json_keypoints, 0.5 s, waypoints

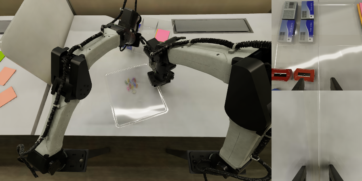R 336 -102 15, -1 -1 -100, 31 -95 1, 32. L 603 20 50, 66 -20 -73, -30 -95 -1, 36. Camera 64 -2 552, 41 2 -91, 1 -100 -2
{"right": {"points": [336.7, -100.2, 135.3, 327.9, -76.8, 15.0, 344.1, -126.7, 15.6]}, "left": {"points": [524.2, 44.0, 136.7, 594.8, -6.7, 49.4, 611.4, 46.3, 49.7]}}

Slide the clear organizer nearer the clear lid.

{"right": {"points": [335.3, -100.6, 128.7, 328.2, -77.6, 8.4, 343.6, -126.3, 9.0]}, "left": {"points": [522.2, 45.2, 137.8, 592.1, -6.3, 50.5, 609.0, 46.1, 50.5]}}
